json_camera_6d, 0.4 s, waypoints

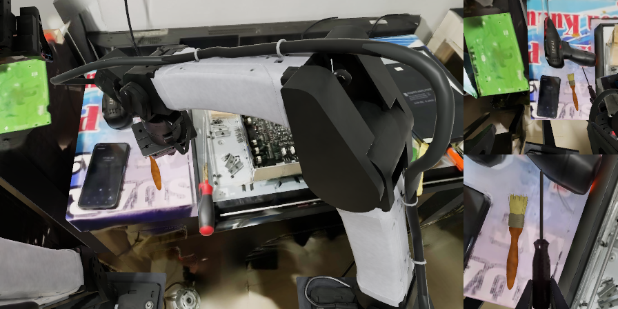R -128 -16 600, -11 28 95, 90 -39 21, 16. L -309 -135 411, -6 14 99, 99 -12 7, 92. Camera 554, -1 -58 -82
{"right": {"position": [-0.128, -0.016, 0.600], "rotation": [-0.430, -0.878, 0.209, 0.897, -0.388, 0.212], "gripper": 0.016}, "left": {"position": [-0.309, -0.135, 0.411], "rotation": [-0.132, -0.982, 0.133, 0.990, -0.123, 0.073], "gripper": 0.092}}

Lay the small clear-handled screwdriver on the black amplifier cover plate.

{"right": {"position": [-0.084, -0.064, 0.566], "rotation": [-0.387, -0.911, 0.141, 0.907, -0.349, 0.234], "gripper": 0.000}, "left": {"position": [-0.309, -0.135, 0.410], "rotation": [-0.135, -0.982, 0.132, 0.989, -0.126, 0.076], "gripper": 0.092}}
